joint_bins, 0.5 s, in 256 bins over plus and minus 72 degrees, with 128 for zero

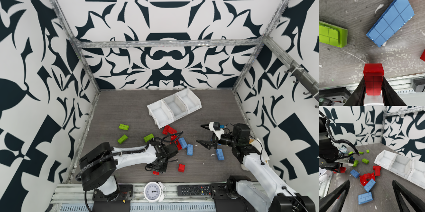R joints -1 54 25 0 -63 -27, 240 -154 202, 40 89 -23, 91 -41 -1, 89. L joints -65 92 53 -53 0 -49, 111 77 48, -1 2 -100, -26 -97 -2, 31. Camera -97 63 884, 61 0 -79, -1 -100 -1

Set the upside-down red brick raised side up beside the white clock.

128 128 128 128 128 128 246 128 132 122 139 128 128 55
